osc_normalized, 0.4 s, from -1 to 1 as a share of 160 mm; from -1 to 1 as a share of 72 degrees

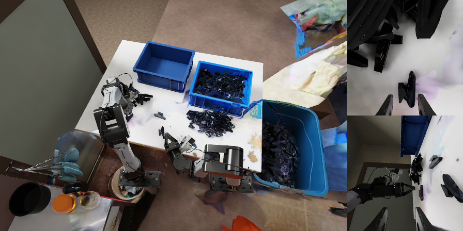R 187 97 118, 90 43 -4, -2 -6 -100, 38. L 353 337 54, 10 -7 -99, -46 -89 2, 35. Camera -133 43 959, 46 3 -89, 5 -100 -1

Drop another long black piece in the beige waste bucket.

[0.002, 0.006, 0.003, -0.003, -0.003, 0.001, 0.17, 0.000, 0.000, 0.000, 0.000, 0.000, 0.000, 0.22]
